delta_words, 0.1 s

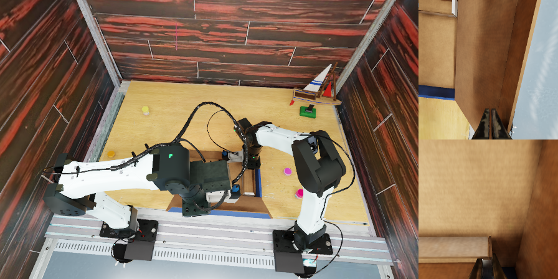R 172 859 428, 1 100 -2, 6 2 100, 8. L -13 634 197, 20 98 1, 6 0 -100, 3. Camera 883, 1 84 55, 100 -1 0

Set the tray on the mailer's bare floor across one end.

R left 2 down 2 away 3 tipaway 0 close 8 L left 19 up 9 away 35 ccw 3 close 1
